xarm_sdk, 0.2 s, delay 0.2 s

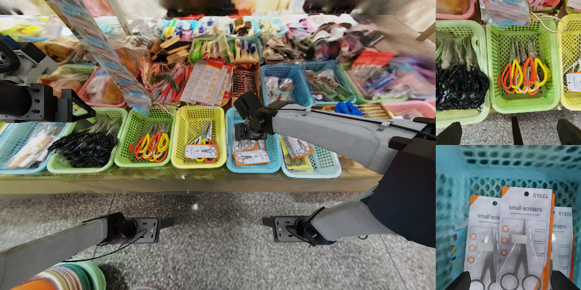R 357 -140 92, 40 -5 -92, 2 -100 6, 75. L 277 353 328, 47 -2 -88, -2 -100 2, 92. Camera 54 -11 575, 46 0 -89, -1 -100 -1
right.set_servo_cartesian([357.4, -140.2, 91.7, 176.2, -23.2, 2.7])
right.set_gripper_position(695)
left.set_servo_cartesian([276.8, 352.5, 328.5, 179.0, -27.8, -0.6])
left.set_gripper_position(850)

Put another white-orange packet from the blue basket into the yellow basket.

right.set_servo_cartesian([364.0, -155.3, 87.5, 173.9, -24.4, -0.5])
right.set_gripper_position(694)
left.set_servo_cartesian([276.9, 352.5, 328.7, 179.0, -27.9, -0.5])
